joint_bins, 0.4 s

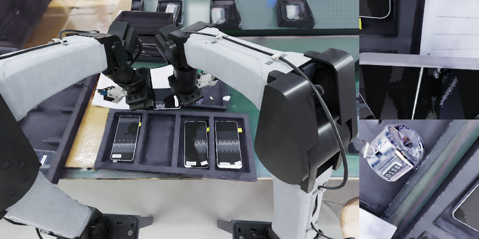R joints 34 122 104 -64 4 92, 376 10 90, 15 1 -99, -84 -52 -14, 7. L joints -10 103 77 -49 14 -109, 376 125 100, 21 -27 -94, 97 16 17, 76. Camera 50 2 551, 48 4 -88, 4 -100 -3

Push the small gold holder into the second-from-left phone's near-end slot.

130 126 125 129 128 128 0 128 128 128 128 127 128 165
